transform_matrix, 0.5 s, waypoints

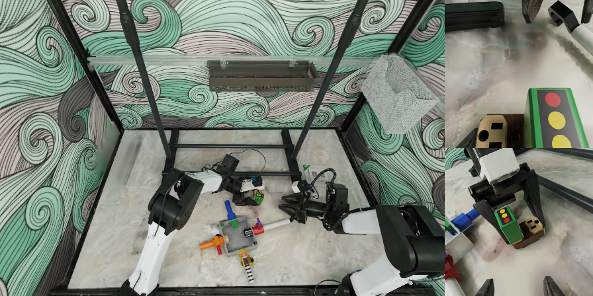R 307 -168 70, 41 83 -37, 83 -51 -24, 40. L 359 -73 18, -14 -82 -55, -99 16 0, 58. Camera -52 74 844, 63 -1 -78, -1 -100 1
right matrix: 0.389 0.825 0.409 0.307 0.206 -0.511 0.835 -0.168 0.898 -0.240 -0.368 0.070; gripper: 0.040
left matrix: -0.090 -0.986 -0.138 0.359 -0.546 0.165 -0.821 -0.073 0.833 0.001 -0.554 0.018; gripper: 0.058

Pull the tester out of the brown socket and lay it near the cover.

right matrix: 0.131 0.950 0.282 0.317 0.240 -0.306 0.921 -0.142 0.962 -0.053 -0.269 0.074
left matrix: -0.122 -0.973 -0.198 0.352 -0.481 0.233 -0.845 -0.085 0.868 -0.008 -0.496 0.016; gripper: 0.017
